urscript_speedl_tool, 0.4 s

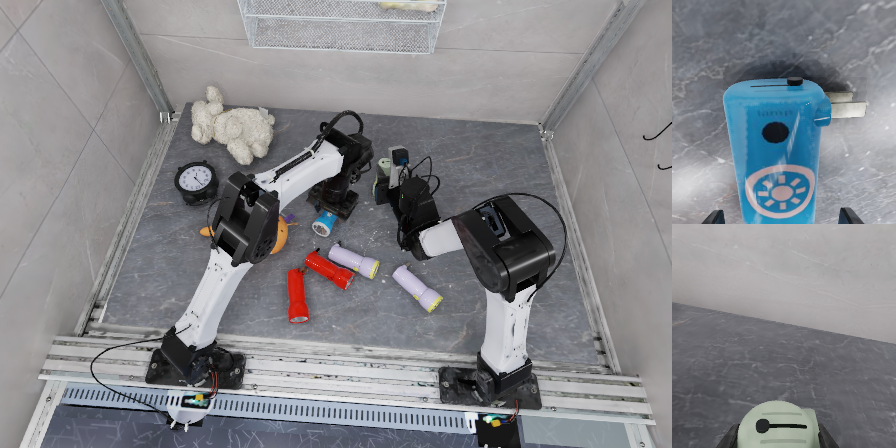R 127 733 585, -24 15 96, 97 -1 24, 37. L -10 804 492, -11 99 0, 87 10 -48, 61. Camera 840, 0 87 50, 100 -1 0

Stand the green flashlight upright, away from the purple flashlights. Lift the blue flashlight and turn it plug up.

speedl(in_tool([-0.021, -0.004, 0.008, 0.01, 0.02, 0.01]), a=5) # right
rq_move(255) # right
speedl(in_tool([0.000, 0.001, -0.001, 0.00, 0.00, 0.00]), a=5) # left
rq_move(85) # left
